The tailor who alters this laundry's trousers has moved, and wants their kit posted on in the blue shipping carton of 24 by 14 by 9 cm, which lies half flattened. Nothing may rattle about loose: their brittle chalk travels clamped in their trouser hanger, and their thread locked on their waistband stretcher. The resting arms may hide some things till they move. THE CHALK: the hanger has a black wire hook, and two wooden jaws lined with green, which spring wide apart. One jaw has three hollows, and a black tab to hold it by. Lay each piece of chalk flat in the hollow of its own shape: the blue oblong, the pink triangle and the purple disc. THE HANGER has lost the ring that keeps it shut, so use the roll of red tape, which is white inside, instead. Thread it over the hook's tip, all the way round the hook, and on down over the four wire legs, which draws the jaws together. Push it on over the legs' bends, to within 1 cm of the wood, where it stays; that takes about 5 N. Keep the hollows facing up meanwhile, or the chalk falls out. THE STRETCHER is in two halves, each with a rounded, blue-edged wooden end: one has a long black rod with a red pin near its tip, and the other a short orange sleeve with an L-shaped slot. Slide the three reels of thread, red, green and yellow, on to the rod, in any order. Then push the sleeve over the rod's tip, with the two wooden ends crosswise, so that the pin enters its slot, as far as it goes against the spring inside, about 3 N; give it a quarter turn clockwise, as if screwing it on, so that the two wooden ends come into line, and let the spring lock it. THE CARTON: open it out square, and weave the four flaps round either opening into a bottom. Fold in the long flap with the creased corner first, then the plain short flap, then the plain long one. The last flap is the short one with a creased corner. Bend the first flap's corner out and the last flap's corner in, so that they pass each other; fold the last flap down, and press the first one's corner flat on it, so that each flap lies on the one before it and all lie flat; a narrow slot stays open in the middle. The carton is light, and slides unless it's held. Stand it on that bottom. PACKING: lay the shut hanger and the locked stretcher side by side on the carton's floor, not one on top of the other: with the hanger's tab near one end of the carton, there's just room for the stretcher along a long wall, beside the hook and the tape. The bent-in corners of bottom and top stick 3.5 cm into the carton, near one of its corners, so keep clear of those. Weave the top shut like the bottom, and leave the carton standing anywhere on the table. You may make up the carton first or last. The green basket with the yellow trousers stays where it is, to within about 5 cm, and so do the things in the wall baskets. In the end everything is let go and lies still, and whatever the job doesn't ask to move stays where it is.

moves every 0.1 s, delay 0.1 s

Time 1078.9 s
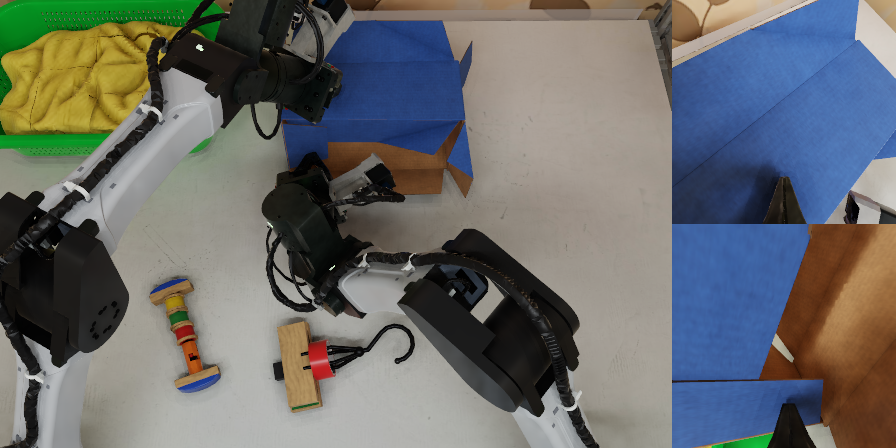C567 R489693361496530595533590473000 L500670372555573540574478437000

R510502477498498497500 L482552480483499513500
R511502477498498497500 L483552480483499513500
R513496470 L483552480483499513500
R511486466500499501500 L482552480483499512500
R511485472 L483552480483499512500
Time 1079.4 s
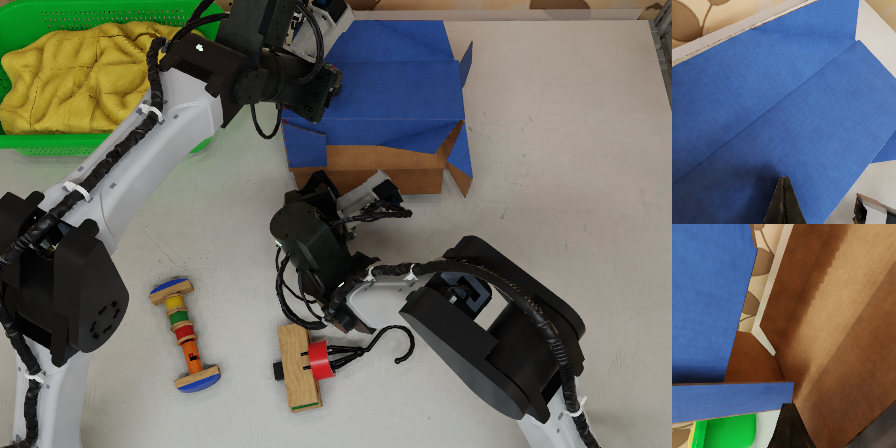C567 R492697354495533594536588471000 L500670372555573540574478437000

R514492471496500504500 L483552480483499513500
R518500472492500505500 L482552480483499513500
R520505474491500503500 L482552480483499513500
R517512477487498503500 L482552480483499513500
R515517480485497503500 L483552480483499513500
